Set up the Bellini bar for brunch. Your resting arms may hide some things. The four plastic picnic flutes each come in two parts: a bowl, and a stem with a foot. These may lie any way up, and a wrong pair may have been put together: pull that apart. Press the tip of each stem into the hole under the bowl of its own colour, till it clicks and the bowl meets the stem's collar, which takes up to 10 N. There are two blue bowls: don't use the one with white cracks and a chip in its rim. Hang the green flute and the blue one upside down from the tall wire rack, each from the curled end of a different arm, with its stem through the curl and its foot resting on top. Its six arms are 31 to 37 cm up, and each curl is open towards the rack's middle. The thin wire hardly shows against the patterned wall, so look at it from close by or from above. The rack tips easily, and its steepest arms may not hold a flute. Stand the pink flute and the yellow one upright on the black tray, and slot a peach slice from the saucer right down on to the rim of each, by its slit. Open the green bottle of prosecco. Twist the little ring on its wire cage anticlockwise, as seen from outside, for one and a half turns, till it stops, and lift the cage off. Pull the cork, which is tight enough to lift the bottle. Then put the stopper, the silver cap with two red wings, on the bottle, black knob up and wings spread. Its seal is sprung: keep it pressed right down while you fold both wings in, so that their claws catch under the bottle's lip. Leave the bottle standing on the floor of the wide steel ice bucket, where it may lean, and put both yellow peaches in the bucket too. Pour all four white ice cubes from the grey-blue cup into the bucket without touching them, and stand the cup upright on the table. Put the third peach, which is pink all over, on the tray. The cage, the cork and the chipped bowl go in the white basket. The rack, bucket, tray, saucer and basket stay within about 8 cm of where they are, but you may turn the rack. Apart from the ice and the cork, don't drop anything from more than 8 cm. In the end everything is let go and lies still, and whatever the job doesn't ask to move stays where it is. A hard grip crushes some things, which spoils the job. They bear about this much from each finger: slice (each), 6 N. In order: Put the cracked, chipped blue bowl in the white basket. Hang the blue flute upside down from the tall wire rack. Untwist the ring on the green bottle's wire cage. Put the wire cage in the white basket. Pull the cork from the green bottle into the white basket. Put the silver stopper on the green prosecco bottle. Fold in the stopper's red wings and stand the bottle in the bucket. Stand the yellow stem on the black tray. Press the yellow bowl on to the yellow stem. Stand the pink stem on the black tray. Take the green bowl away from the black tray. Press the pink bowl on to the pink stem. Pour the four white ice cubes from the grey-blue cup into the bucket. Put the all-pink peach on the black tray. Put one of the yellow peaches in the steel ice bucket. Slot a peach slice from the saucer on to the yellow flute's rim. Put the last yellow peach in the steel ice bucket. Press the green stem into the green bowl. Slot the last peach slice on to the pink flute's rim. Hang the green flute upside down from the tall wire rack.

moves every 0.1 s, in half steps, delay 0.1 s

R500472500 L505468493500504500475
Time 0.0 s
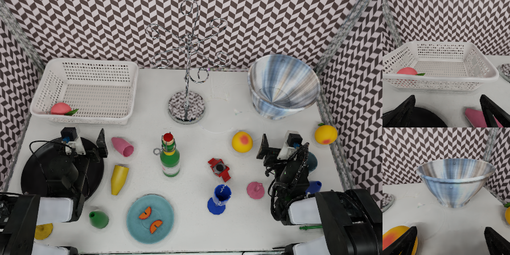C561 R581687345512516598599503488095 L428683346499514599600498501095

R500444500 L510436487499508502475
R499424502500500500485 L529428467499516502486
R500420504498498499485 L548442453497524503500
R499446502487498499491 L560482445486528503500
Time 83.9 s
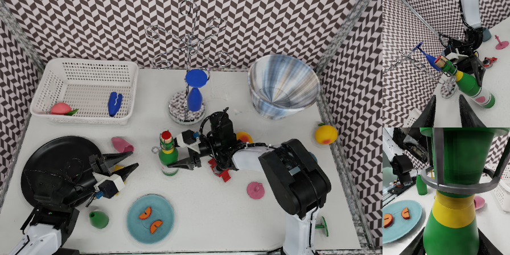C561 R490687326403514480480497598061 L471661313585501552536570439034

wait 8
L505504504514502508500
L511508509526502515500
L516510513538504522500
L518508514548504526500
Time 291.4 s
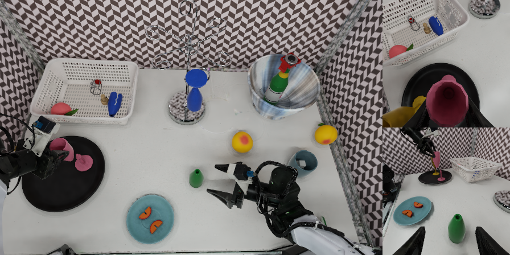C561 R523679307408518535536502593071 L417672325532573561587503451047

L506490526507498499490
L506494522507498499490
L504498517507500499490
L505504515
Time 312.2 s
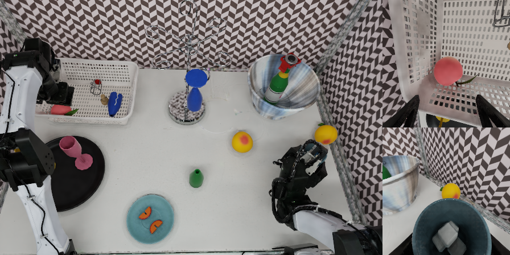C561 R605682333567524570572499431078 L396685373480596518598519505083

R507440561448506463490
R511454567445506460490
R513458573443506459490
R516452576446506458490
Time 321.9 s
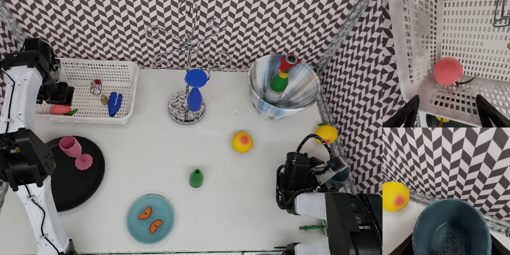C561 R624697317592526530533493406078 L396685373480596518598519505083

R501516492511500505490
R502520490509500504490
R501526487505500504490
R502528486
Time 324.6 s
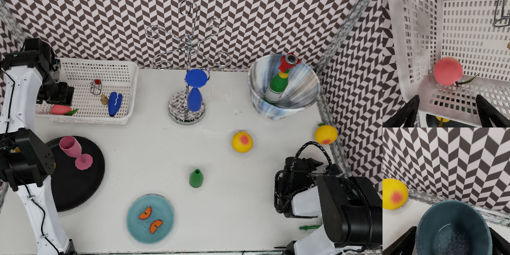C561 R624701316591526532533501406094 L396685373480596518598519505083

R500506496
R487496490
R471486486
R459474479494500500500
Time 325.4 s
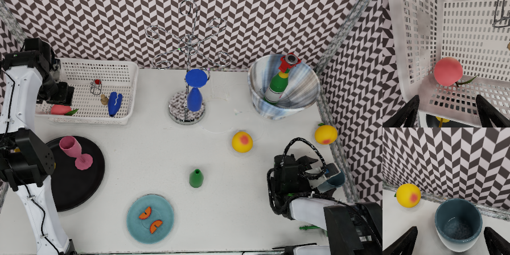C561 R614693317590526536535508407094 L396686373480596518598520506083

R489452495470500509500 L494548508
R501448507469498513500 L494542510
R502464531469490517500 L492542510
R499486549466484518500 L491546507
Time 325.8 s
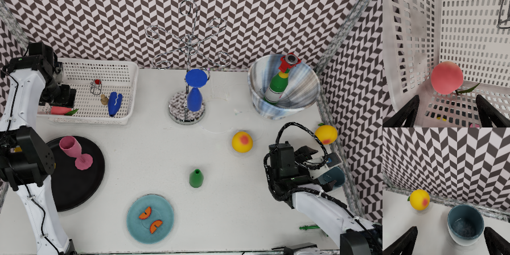C561 R612682321588532535534509406094 L396691374480596519598520506083

R496502557466482518500 L490544504
R491522568470480516500 L490544504
R491536574472478514500 L488542502
R492544572478478512500 L490540502
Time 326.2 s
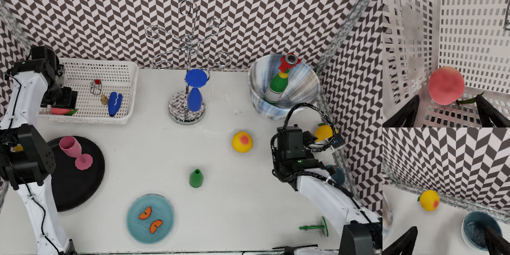C561 R612682331583542537539503408094 L395695376480596519598520506083

R498548577483482510500 L491540501
R501544576491488507500 L491540501
R503542571494490504500 L491538501
R501532555495492502500 L492534499
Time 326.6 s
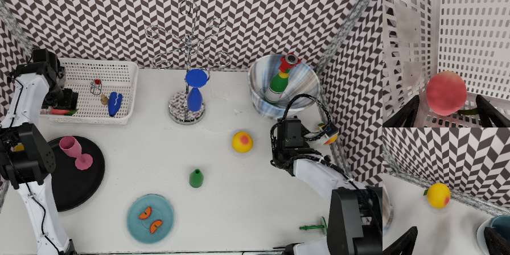C561 R613690342580547538543500410094 L394699376479596519598520506083

R509522541497494501500 L492532499
R514514534497494501500 L493530497
R517514527496494500500 L493530495
R514516523493494501500 L494530493
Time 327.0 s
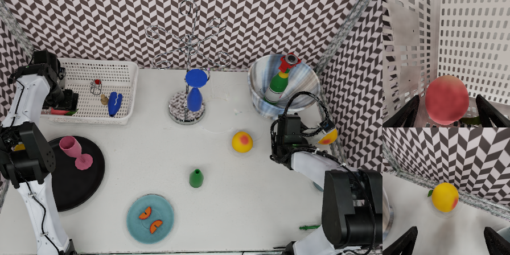C561 R616693346580546539543501410094 L393700377479596520598520507083

R510514524493494501500 L494528493
R509514521493494501500 L495528496
R507514520493494501500 L495528496
R508516518493494501500 L496528494
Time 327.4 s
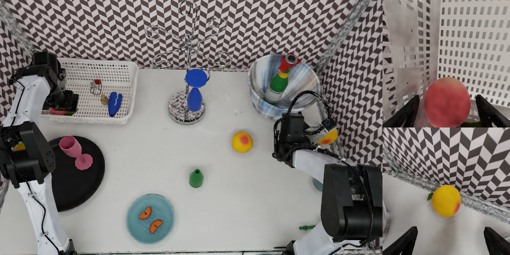C561 R618695348580546539544501410094 L393702377479596520598520507083

R506514516493494501500 L496524494
R503510514493494501500 L497522492
R498508510493494501500 L495522491
R496508509493494501500 L495522491
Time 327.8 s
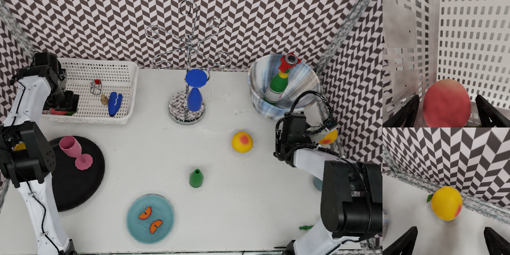C561 R619696349579546539544501410094 L393703378479596520598520507083

R497508507493496501500 L497520492
R497508507493496501500 L497518492496502498460
R498510506493496501500 L497518492496502498460
R498510506493496501500 L497518492496502498460
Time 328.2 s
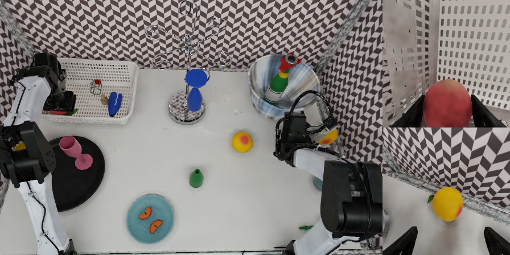C561 R619695349579546540544501410094 L393703378479596520598520506063

R496510505493496501500 L497518492496502498460
R496510505491496501500 L497516492496502498460
R496510505491496501500 L497514492496500498460
R496510505491496501500 L497512492
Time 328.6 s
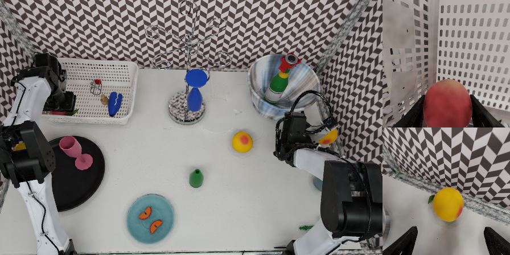C561 R619695349579546540544502410094 L393703378479596520598520506063

R496510505491496501500 L499512493
R496510505491496501500 L499512493
R496510505491496501500 L497512492
R497510503491496501500 L497512492
R496508500493496501500 L497512492
R496506498495498502500 L499512493
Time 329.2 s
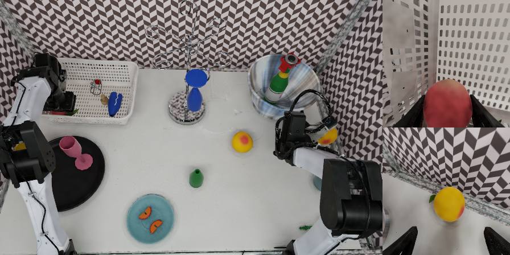C561 R619696350579547540545500411094 L393703378479596520598520506063

R498504499 L499512493
R499504497 L499512493
R498504499 L497512492
R499504497 L497512492
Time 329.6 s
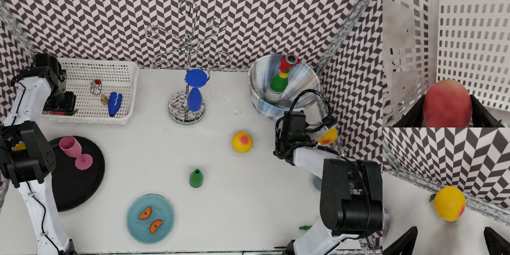C561 R619696350579547540545500411094 L393703378479596520598520506063

R499504497 L499512493
R499504497 L499512493
R499504497 L499512493
R499504497 L499512493
L499512493
L499512493
L499512493
L499512493
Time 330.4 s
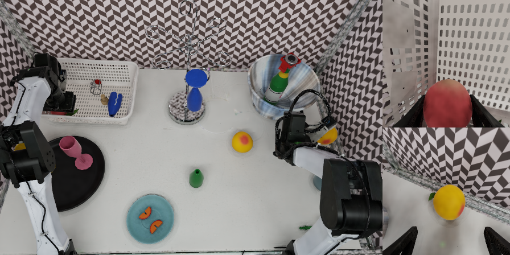C561 R619697350578548539546499411094 L393703378479596520598520506063

L499512493
L499512493
R518506510 L502484494
R535512519 L505458498
R546516524 L508432501
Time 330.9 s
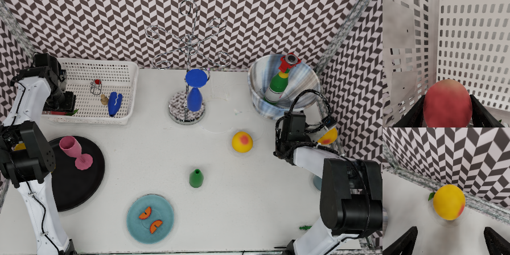C561 R621698350578549538545498411094 L393703377480596519598520506063

R545516527 L513410505
R537510531503496499500 L517398505
R534508532505494498500 L522400498
R531508530505496498500 L525412487500502500490
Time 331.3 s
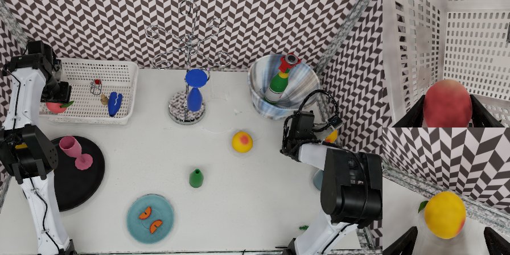C561 R628702353578550537544497410094 L392689382479595523598520507063

R519504521505496498500 L526448474
R508496516505496498500 L527476466490500498490
R504492512505496498500 L523480481
R502490510 L518476492
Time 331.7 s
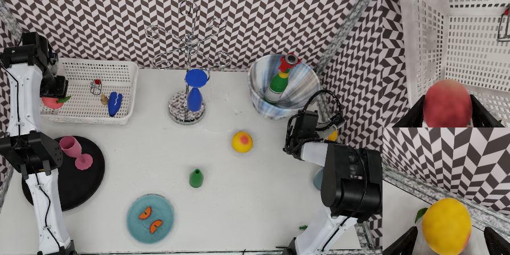C561 R630703355578549538545497411094 L393685379479596519598520506063

R503492508 L516474498
R502492505 L515472500
R502494505 L513458505510500502490
R504492506 L513458505510500502490
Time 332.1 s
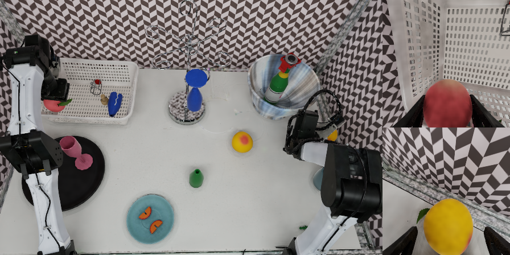C561 R630703355578549539546497411094 L393688377480597516598519505063

R502492505 L514454508512500503490
R502494505 L514454508512500503490
R502494505 L514454508512500503490
R502494505 L512454507512500503490
R502494505 L514454508512500503490
R502494505 L511460505510500502490
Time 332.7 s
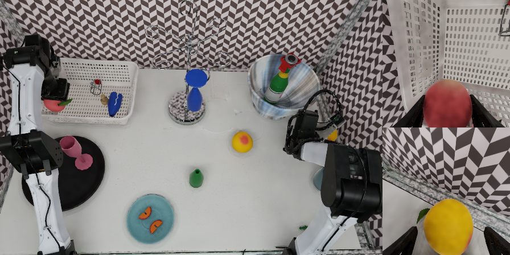C561 R630703355578549539546498411094 L394687378480597517598519505063

R503494503 L509462504508500501490
R503496503 L507462503508500501490
L507462503508500501490
L507472503506500502490
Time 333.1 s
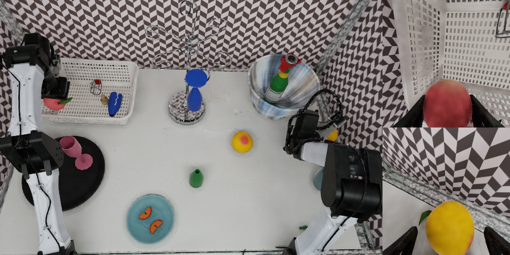C561 R630702356578548540546499411094 L394684378480596519598520505063

L509482499
L508488501
L508490501
L507492503
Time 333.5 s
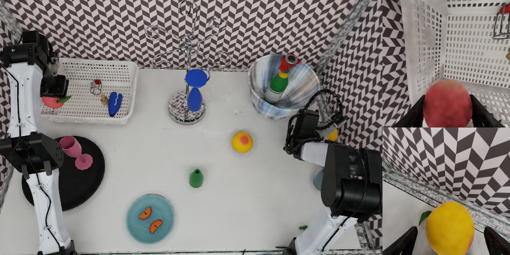C561 R630702356578548540546499411094 L394683378479596520598520506063

L507494503
L507496503
L507496503
L507496503
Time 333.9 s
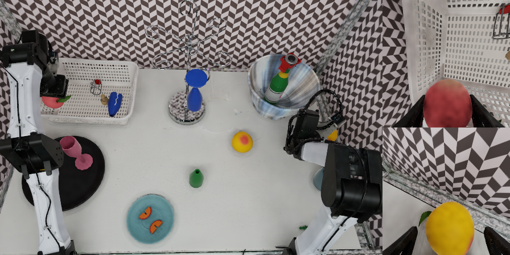C561 R630702356578548540546499411094 L394683378479596520598520505063

L506496502
L504498502
hold
hold
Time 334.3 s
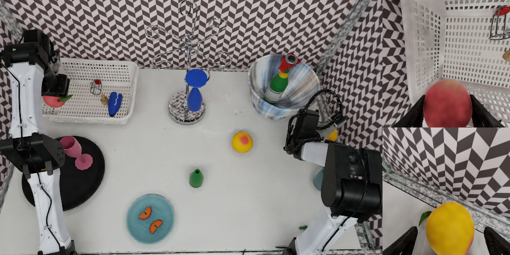C561 R630702356578548540546499411094 L395682378479596520598520505063

hold
hold
L500500500
L502498501
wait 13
R507504503 L501478492503500499490
R515508506 L502458484504500500490
R520510510 L504440476506500500490
R521512511 L506422470510500502490
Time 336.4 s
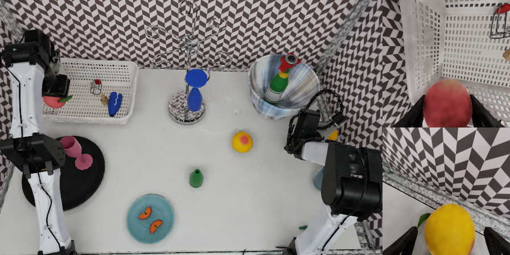C561 R632703356578548539545498411094 L395682377479596519598520505063

R511506509 L507402457512494498490
R504502506 L506406464512494498490
R498498504 L505426467507496499490
R498498504 L504454474
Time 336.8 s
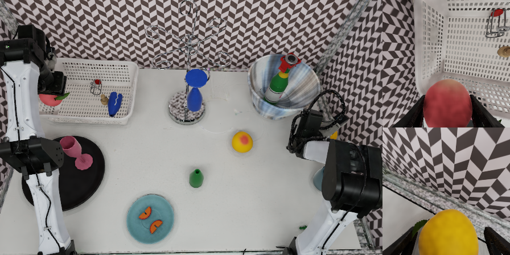C561 R634704357578548539545498411094 L396672375478595524598520508063

L503478477
L502488479
L503484482
L502482484
